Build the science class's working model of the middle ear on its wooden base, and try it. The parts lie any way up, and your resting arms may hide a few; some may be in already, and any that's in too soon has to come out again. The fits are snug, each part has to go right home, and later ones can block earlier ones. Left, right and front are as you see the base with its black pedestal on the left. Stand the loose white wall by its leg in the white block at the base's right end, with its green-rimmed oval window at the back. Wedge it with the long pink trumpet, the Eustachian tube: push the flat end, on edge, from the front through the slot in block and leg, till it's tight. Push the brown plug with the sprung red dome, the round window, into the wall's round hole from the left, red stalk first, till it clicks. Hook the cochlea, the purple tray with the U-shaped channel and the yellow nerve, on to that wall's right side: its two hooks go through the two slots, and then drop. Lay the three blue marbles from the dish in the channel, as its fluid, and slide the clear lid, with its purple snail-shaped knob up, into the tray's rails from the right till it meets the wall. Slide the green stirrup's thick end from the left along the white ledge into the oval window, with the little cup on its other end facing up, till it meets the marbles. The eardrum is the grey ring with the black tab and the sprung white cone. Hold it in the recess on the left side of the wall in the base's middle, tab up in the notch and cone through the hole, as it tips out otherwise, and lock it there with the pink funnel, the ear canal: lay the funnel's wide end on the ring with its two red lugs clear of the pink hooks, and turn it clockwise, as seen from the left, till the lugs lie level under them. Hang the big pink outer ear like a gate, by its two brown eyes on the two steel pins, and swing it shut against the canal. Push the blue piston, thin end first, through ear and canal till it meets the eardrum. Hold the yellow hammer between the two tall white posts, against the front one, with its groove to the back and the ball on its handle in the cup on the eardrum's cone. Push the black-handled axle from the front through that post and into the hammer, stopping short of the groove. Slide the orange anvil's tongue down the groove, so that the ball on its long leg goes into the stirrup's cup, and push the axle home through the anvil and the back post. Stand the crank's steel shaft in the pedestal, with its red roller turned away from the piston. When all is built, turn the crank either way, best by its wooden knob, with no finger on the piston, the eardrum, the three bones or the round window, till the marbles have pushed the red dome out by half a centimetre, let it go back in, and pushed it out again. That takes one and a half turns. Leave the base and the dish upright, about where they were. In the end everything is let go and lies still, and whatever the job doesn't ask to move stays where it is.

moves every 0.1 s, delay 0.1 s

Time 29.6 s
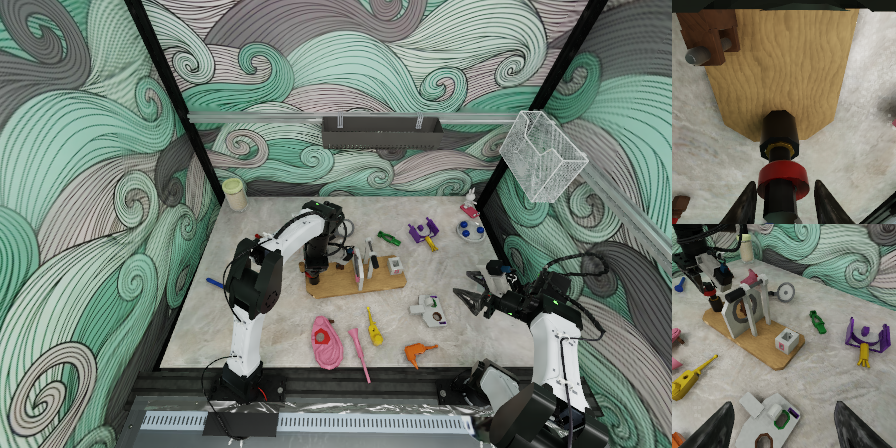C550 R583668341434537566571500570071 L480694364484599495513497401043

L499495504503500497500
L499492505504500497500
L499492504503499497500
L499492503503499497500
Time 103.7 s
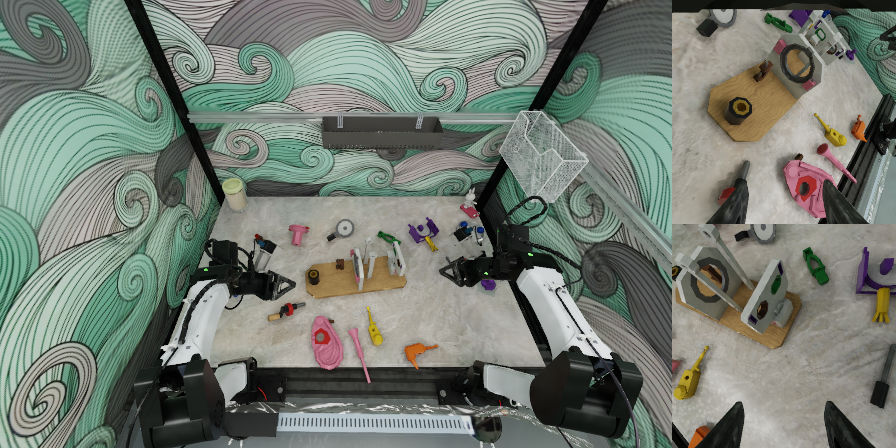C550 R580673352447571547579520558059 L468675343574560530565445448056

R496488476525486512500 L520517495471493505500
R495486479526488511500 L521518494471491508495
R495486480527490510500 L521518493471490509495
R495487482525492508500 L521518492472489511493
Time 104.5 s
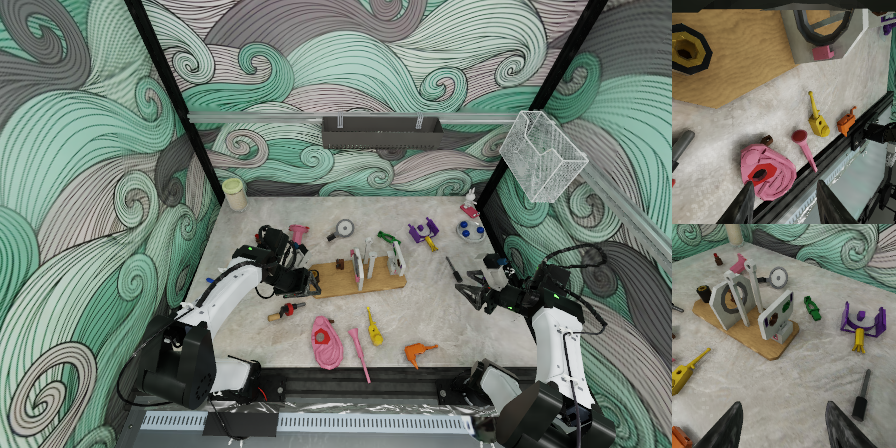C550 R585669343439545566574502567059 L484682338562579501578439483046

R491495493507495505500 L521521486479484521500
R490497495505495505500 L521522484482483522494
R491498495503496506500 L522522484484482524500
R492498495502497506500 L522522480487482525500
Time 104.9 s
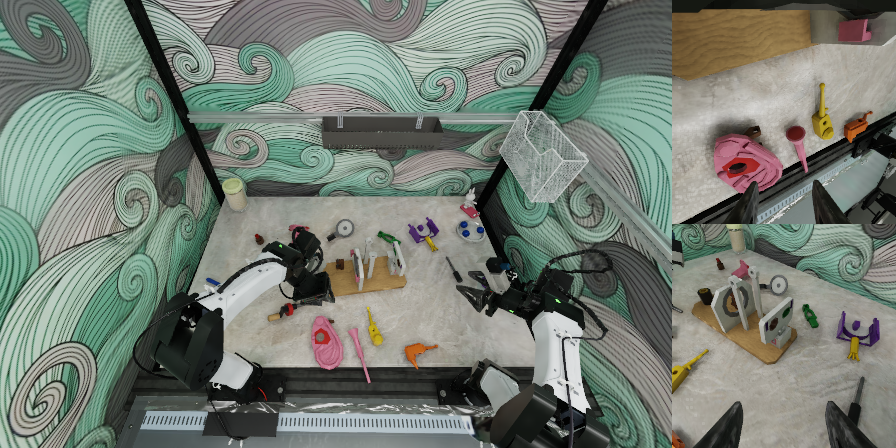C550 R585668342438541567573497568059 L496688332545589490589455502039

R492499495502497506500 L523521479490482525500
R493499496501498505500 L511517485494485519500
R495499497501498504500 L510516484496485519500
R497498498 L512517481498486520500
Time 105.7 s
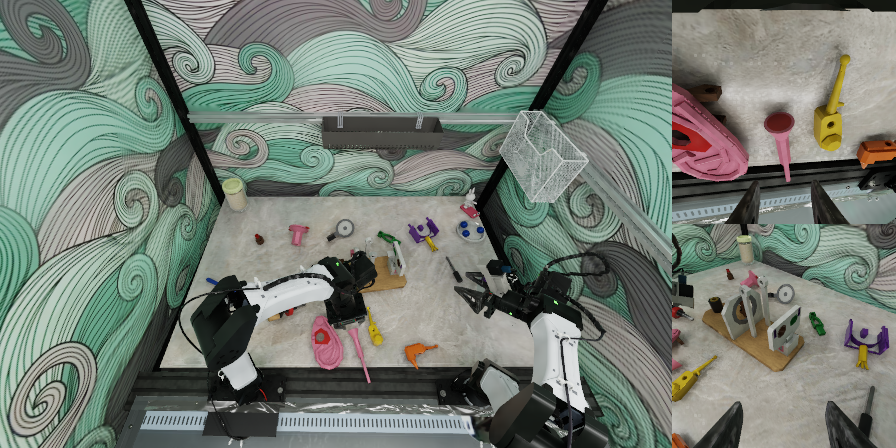C550 R583667341434536566571500570059 L512695319520597488596483521039

L504513484502493514500
L499511491502493512500
L497510494503494511500
L495509494503495510500
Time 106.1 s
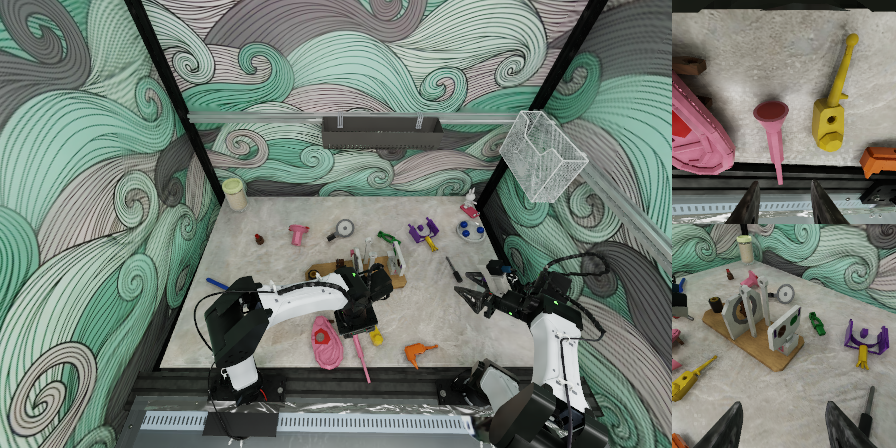C550 R583667341434536566571500570059 L515696315514598490596488524039

L496509492503497510500
L496509492503497509500
L496509493503498509500
L496509494503498509500
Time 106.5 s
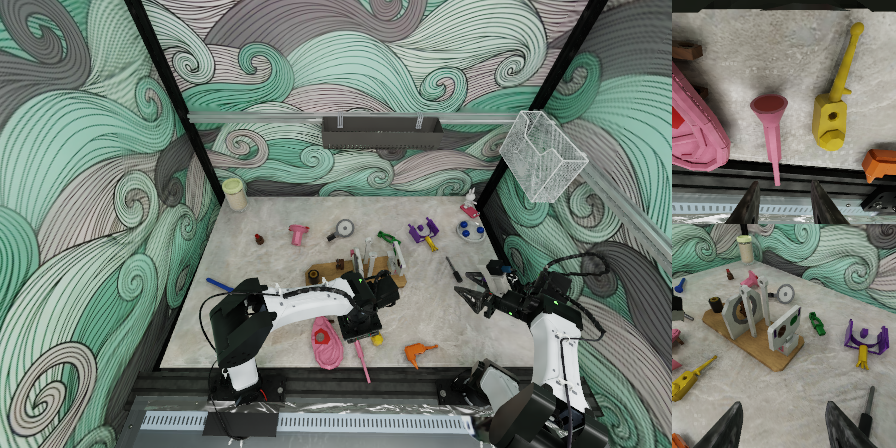C550 R583667341434536566571500570059 L517697312511599492596491526039

L496509495503498509500
L494508496503498509500
L492507498502498508500
L490506500502498507500
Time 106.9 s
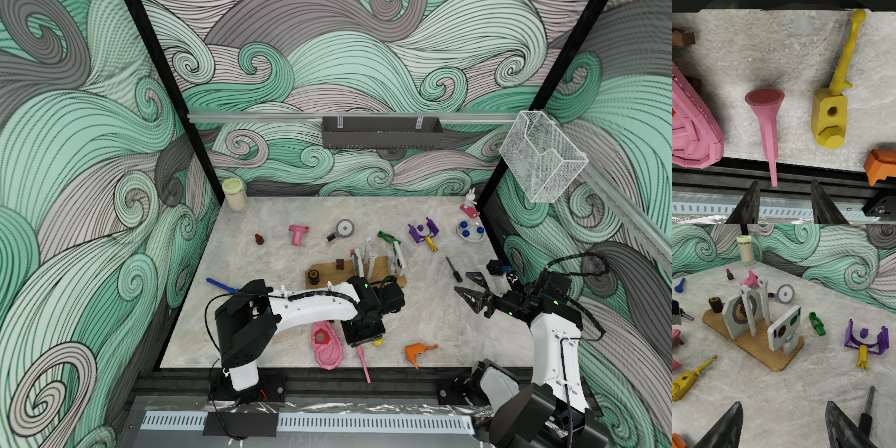C550 R583667341434536566571500570059 L518698311509599494596493527039

L490506500502499507500
L490506500502499507500
L490506500502500507500
L492506499501500506500
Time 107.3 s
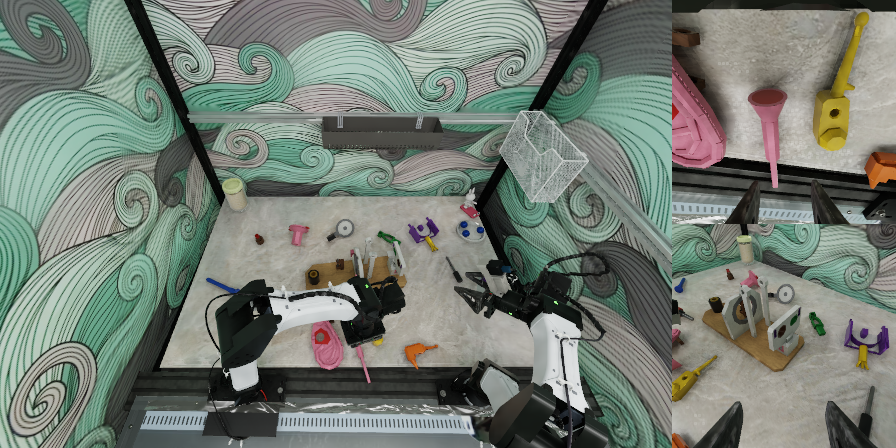C550 R583667341434536566571500570059 L518698311508600495596494528039

L494504499500500504500
L497502500
hold
hold
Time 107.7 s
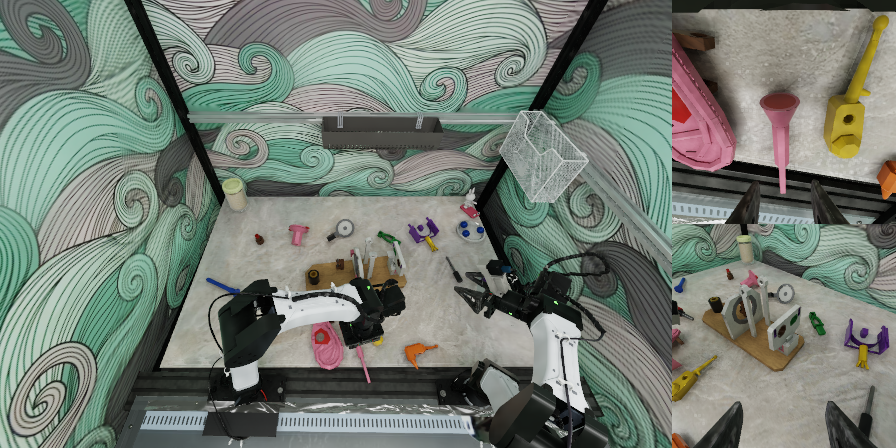C550 R583667341434536566571500570059 L516700311503600496596498528039

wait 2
L503509501501500499500
L505518502501500498500
L505518502
L501522500
L499521499500500499500
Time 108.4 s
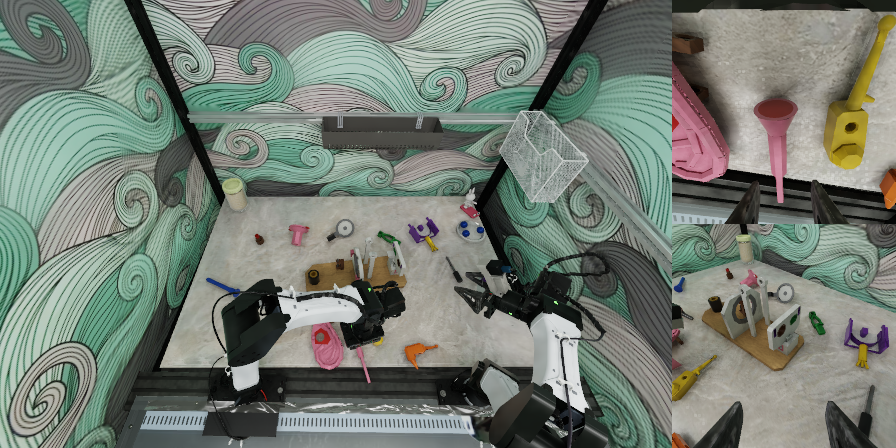C550 R583667341435536566571500570059 L517704311504600496596498528039

L498521499
L499516499
L499514500500500500500
L499512500
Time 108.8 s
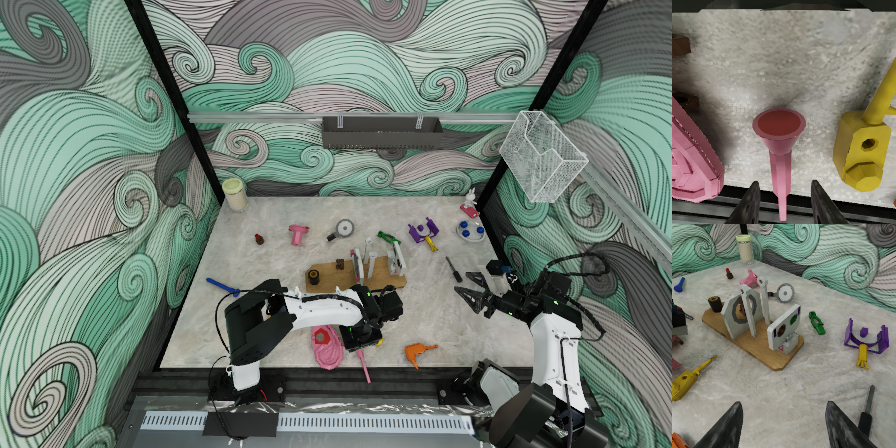C550 R583667341435536566571500570059 L516708311503600496596498528039

L498514499
L496515498
L496515498
L497514499499500500500
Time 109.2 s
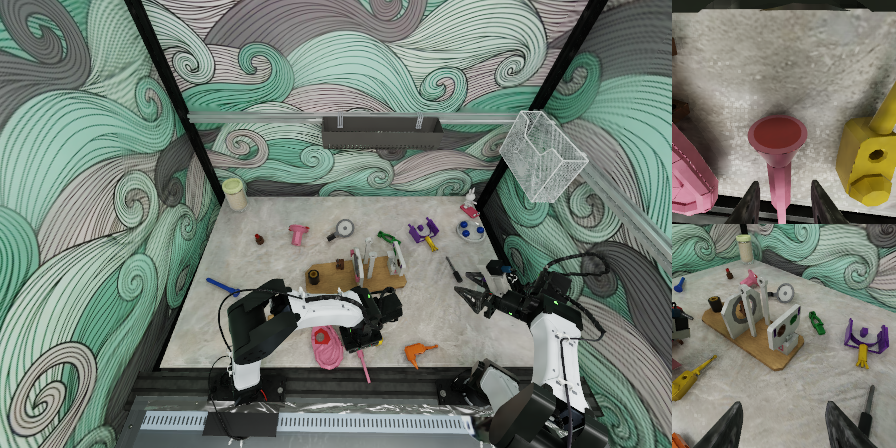C550 R583667341435536566571500570059 L516711311503600496596498528039

L498511499
L498508499
L498506498
L497506498
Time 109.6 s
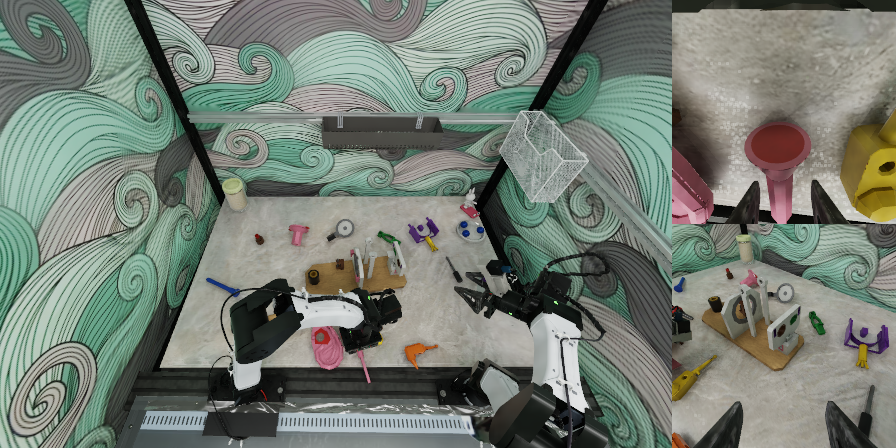C550 R583667341435536566571500570059 L516712311503600496596498528039

L497506498
L496506498
L497504498
L500502499
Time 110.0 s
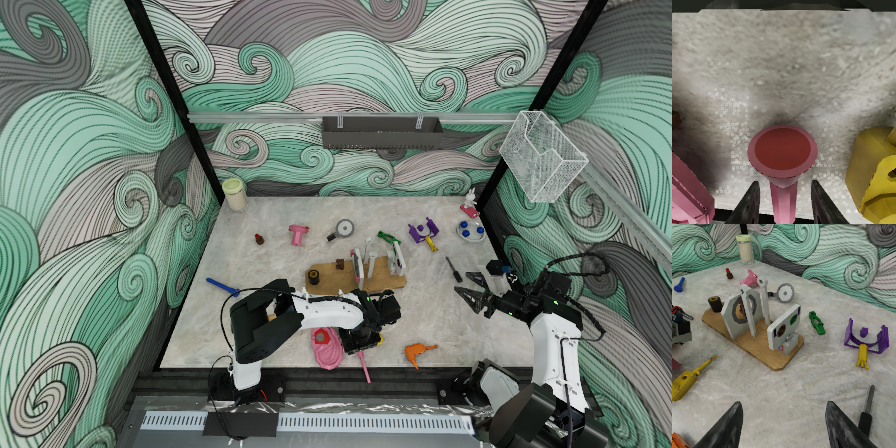C550 R583667341435536566571500570059 L515713311503600496596498528039

hold
hold
hold
L500500499500500500461
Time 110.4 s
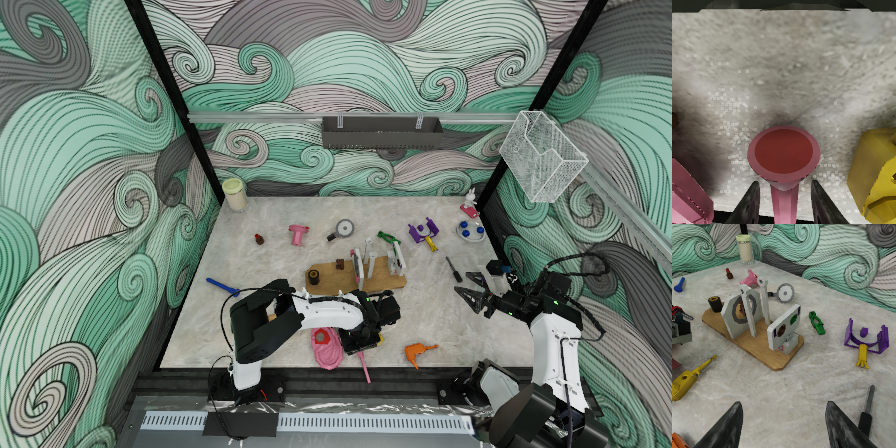C550 R583667341435536566571500570059 L515714310503600495596498528039

L500500499500500501461
L499500500500500501484
L499500500500500501485
L499500501500500501485
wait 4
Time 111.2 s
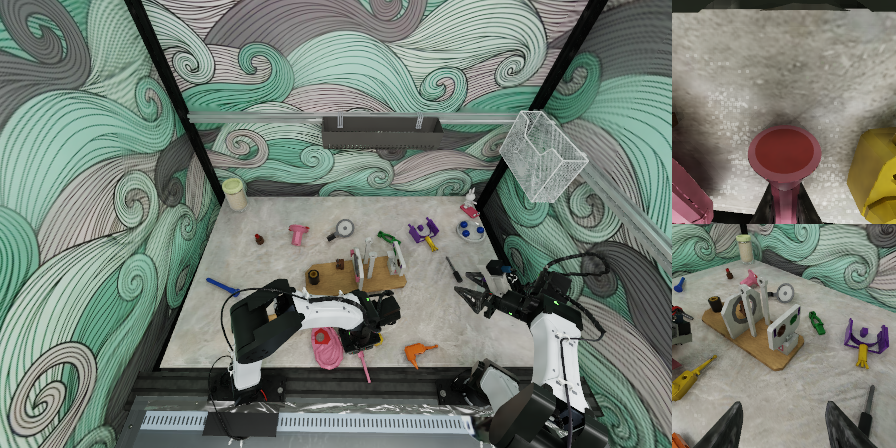C550 R583667341435536566571500570059 L515714310503600495596498528015

hold
hold
hold
L499490499
L498481499
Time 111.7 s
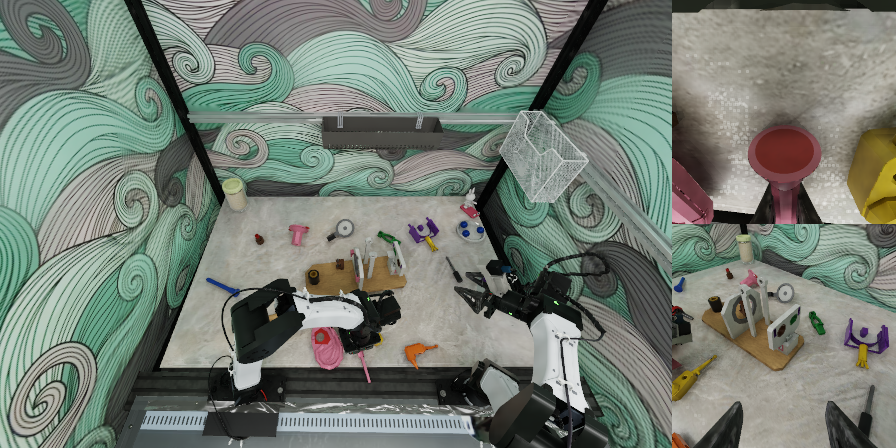C550 R583667341435536566571500570059 L515714310502600495596499528015

L499473500
L503467502
R497498501493503504500 L502467508507503498490
R493496501486506508500 L501469515514507500490
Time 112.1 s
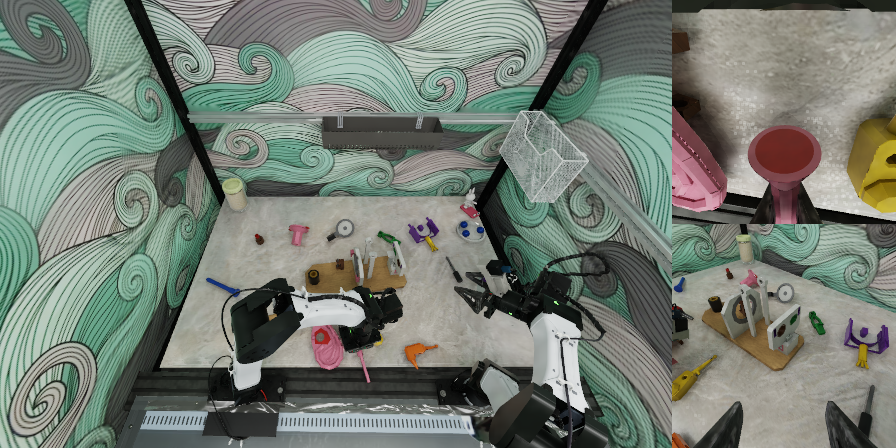C550 R583668341435536566572501570059 L515709310499600494596502528015

R488491503480508511500 L499469520519512501490
R485486506478509512500 L500468522523515502490
R482479509477510511500 L501466523524517502490
R480473511477511511500 L503463525525518502490
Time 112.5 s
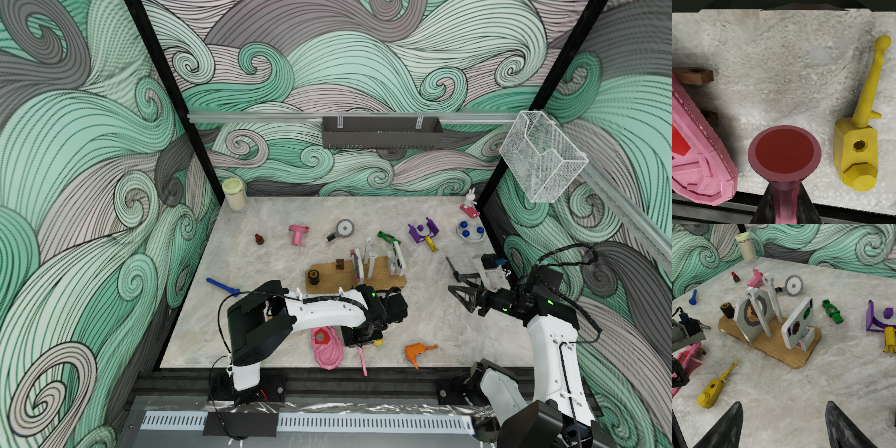C550 R576666341432543560572526564059 L514703315495599511599503516015

R479471512477510511500 L504463525525518502490
R480471513478511511500 L503463526525518502490
R481474513478510510500 L503462525525518502490
R480476511478510510500 L504461525525518502490
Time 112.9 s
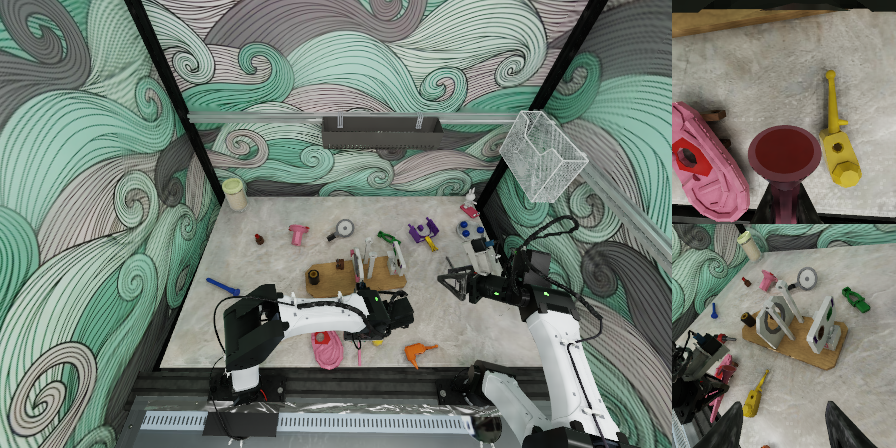C550 R568659342430548553571544554059 L515698319494595529600506502015

R481477510478509510500 L506460525525518501490
R480477509479509510500 L508459526526518501490
R479476509479509510505 L511459526526518499490
R478477509479508510505 L512460526527519499490
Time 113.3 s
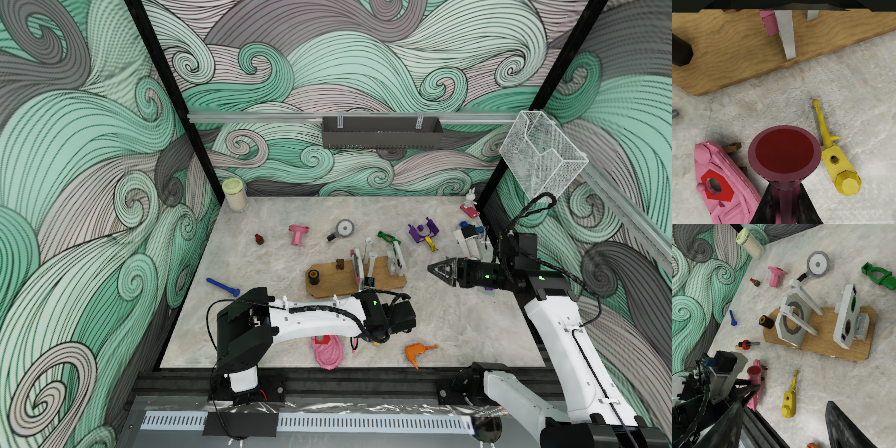C550 R560653343427552544568563538060 L515691325496588548598513485015

R478476510479508510500 L511461525527519499490
R479476510479508510500 L511461525527519499490
R478476509479508510500 L513459525527518498490
R477476509479508510500 L515456525527518498490
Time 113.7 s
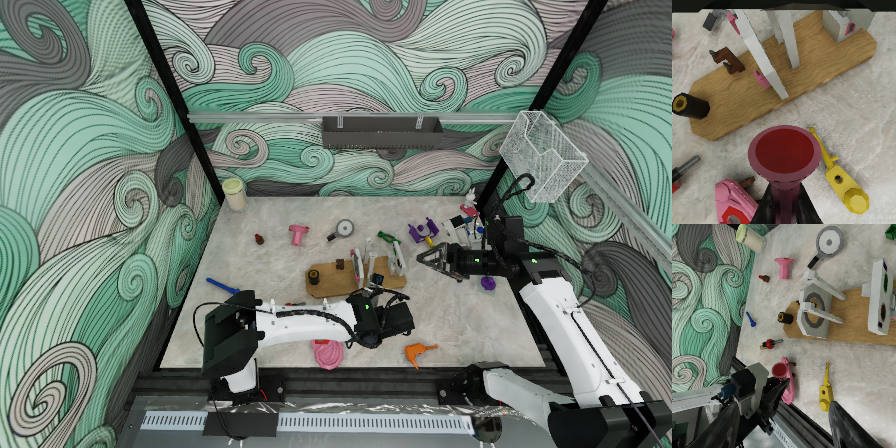C550 R551646345423554534562577516063 L517684331504575566592523468015

R476476509479508510500 L515454524528518497490
R476476509479507510500 L515453524528518497490
R476476509480507510500 L513450524529517496490
R475475508481506510500 L513446524530516496490
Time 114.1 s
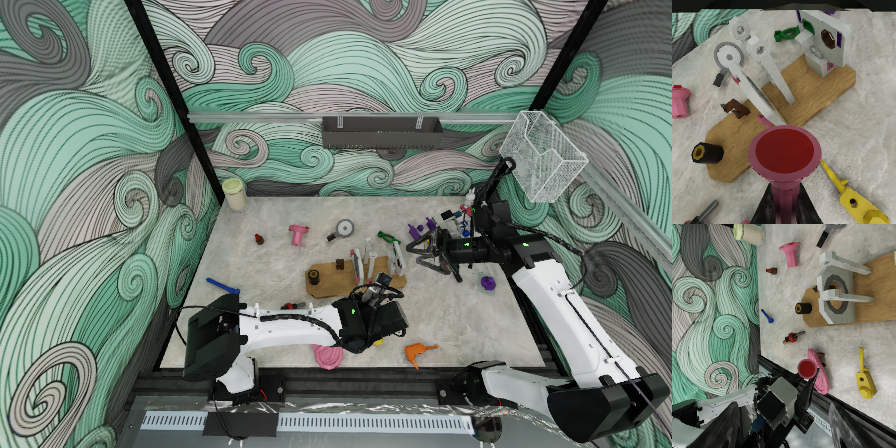C550 R544641346420554526554584493063 L519678336517560578583534456015

R475475507483504510500 L510444525531514495490
R476475507484503510500 L507442526531513495490
R479478507488502509500 L507442523530514494490
R482480505490501508500 L507441521529515494490
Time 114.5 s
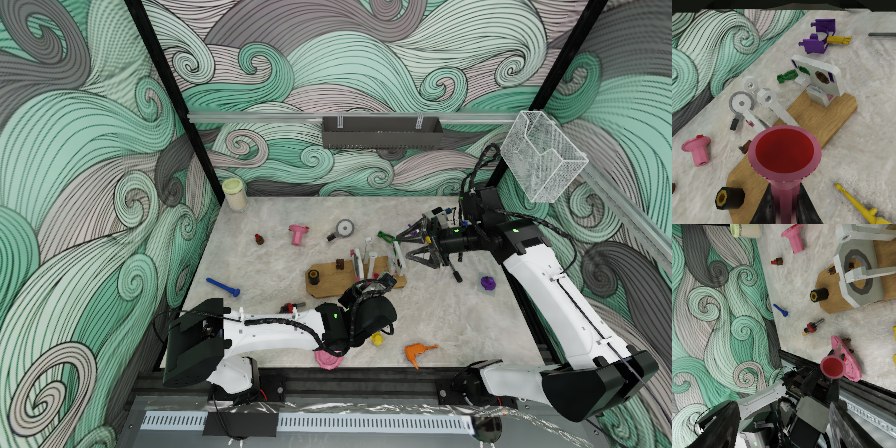C550 R537636348417552521548585477063 L520672341527545585574546452015

R487484504495500506500 L508441518529516493490
R492486504499500504500 L509442515528518493490
R495489504502499503500 L510444513528520493490
R495490504503499502500 L510443511528521493490
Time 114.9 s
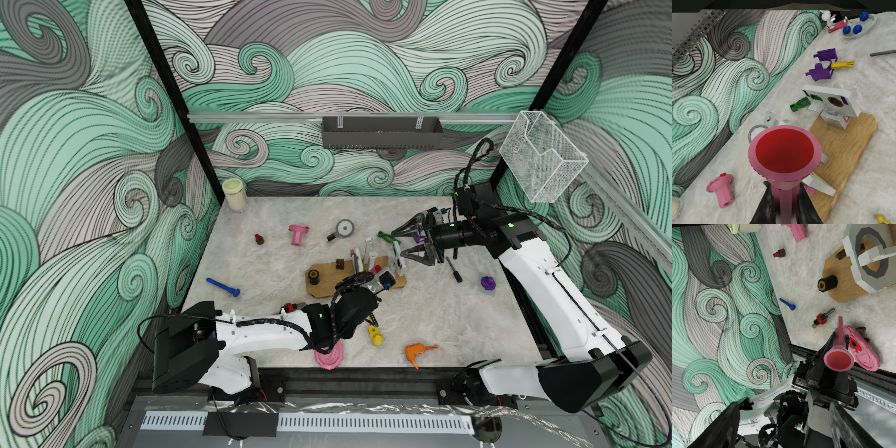C550 R535634348415550518544584469063 L520665348540528587562561452015

R495490504504499502500 L509442509529521493490
R496490505504499502500 L509441507529522492490
R497492505504499502500 L508441505529522492490
R497494504503499501500 L508441504529522493490
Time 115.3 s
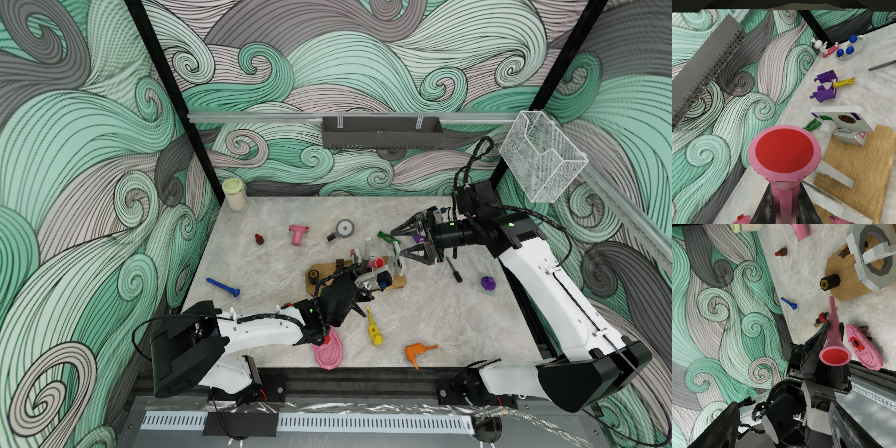C550 R534632348415549518543585470063 L521660353555515582552572453015

R498497503 L506444503529522494490
R499498502 L505449504528521495490
L503457504525518495490
L503462501522515495490
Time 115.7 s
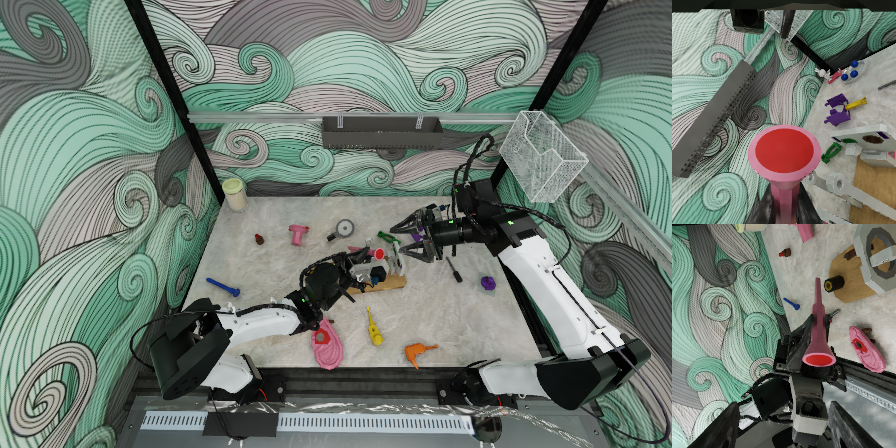C550 R534632349415549518543586471063 L522654359567502574543580458015

L502462499520512494490
L501461496517510493490
L499460497516507492490
L498460498516506492490
